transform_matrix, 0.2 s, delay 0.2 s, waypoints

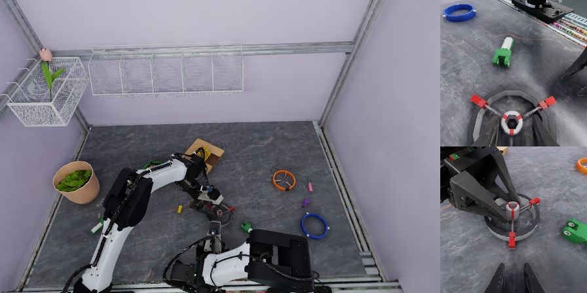R 186 -50 34, 85 -15 -51, -16 -99 1, 22. L 279 -55 29, -52 -68 -52, -80 60 1, 37. Camera -106 -60 888, 63 -1 -78, -2 -100 -1
right matrix: 0.506 -0.162 0.847 0.186 -0.071 -0.987 -0.146 -0.050 0.859 0.014 -0.511 0.034; gripper: 0.022
left matrix: -0.306 -0.796 -0.522 0.279 -0.414 0.605 -0.680 -0.055 0.857 0.007 -0.515 0.029; gripper: 0.037

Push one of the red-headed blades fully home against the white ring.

right matrix: 0.506 -0.163 0.847 0.186 -0.078 -0.987 -0.143 -0.050 0.859 0.007 -0.512 0.033
left matrix: -0.322 -0.795 -0.514 0.279 -0.404 0.606 -0.685 -0.054 0.856 -0.013 -0.517 0.059; gripper: 0.038
